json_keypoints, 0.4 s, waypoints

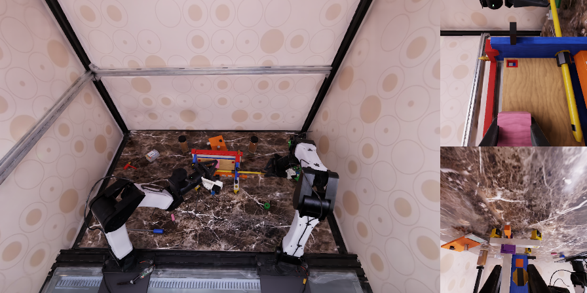R 366 -278 116, 10 56 -82, -99 9 -5, 26. L 359 -31 183, 66 -75 1, 1 0 -100, 30. Camera -121 -72 885, 64 2 -77, 2 -100 -1
{"right": {"points": [354.2, -345.3, 214.7, 388.8, -279.9, 117.3, 342.7, -275.6, 114.9]}, "left": {"points": [279.5, 58.3, 182.3, 359.4, -31.4, 158.1, 358.9, -31.4, 208.0]}}

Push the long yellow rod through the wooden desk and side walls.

{"right": {"points": [351.5, -341.3, 214.8, 382.5, -274.8, 117.2, 337.0, -271.0, 116.0]}, "left": {"points": [279.5, 58.3, 182.3, 359.2, -31.4, 173.0, 359.0, -31.4, 193.0]}}
